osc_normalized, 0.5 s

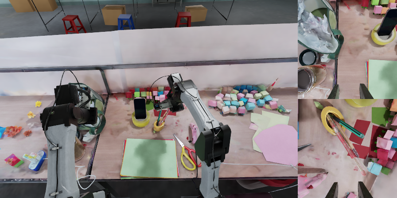R 440 -110 206, 32 8 -95, 91 24 32, 29. L 303 277 332, 58 2 -82, 0 -100 -2, 30. Camera -78 12 860, 67 1 -74, -1 -100 -2

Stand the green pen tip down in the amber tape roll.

done
